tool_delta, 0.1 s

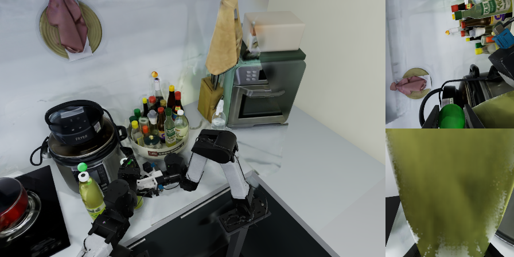R -228 858 575, -96 10 -27, -28 -1 96, 55. L -205 684 562, -5 -2 100, -18 98 1, 31. Camera 973, 0 68 73, 100 0 0

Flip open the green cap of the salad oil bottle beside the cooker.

R500500500500500500459 L501501499507498521497
